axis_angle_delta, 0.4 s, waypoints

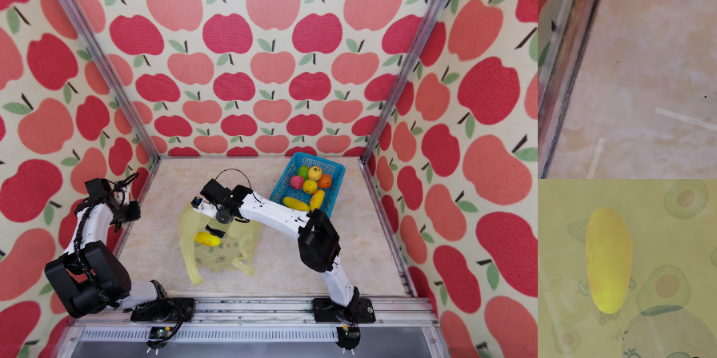R 253 133 158, 14 42 -90, 94 -33 -1, 72. L 299 464 152, 46 15 -88, 29 -96 -1, 28. Camera -129 -59 879, 64 1 -77, 0 -100 -1

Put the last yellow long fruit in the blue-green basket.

right position: -0.3 6.1 -10.7; rotation: -0.66 0.00 0.75 3.3; gripper: 7.3
left position: 0.0 0.0 0.0; rotation: 0.05 0.34 -0.94 0.1; gripper: 2.8
